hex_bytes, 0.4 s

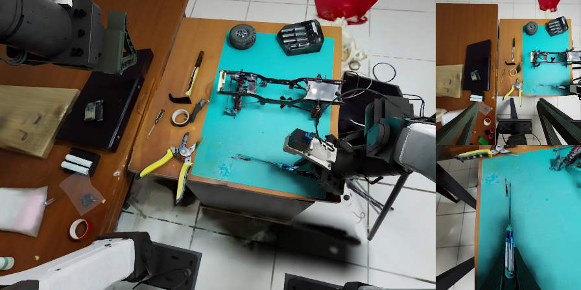R 122 544 167, -65 75 16, 31 6 95, 14. L -191 258 255, 8 89 45, 98 1 -19, 92. Camera 559, -9 92 39, 99 10 0

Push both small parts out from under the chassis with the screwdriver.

7F77847375867FCA61FFF800800800800800800000
